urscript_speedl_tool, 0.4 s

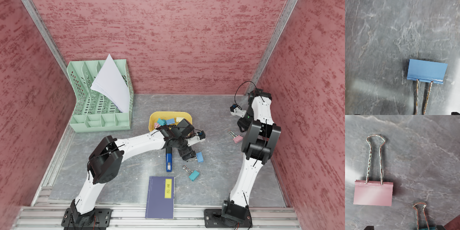R 399 800 536, 7 100 2, 77 -7 63, 54. L 94 811 412, 51 85 16, 30 0 -95, 77. Camera 886, 0 79 61, 100 0 0

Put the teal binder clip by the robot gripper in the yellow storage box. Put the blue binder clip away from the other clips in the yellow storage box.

speedl(in_tool([-0.032, 0.027, 0.009, 0.02, -0.12, -0.11]), a=5) # right
rq_move(105) # right
speedl(in_tool([0.013, 0.023, 0.024, -0.08, -0.05, 0.12]), a=5) # left
rq_move(42) # left
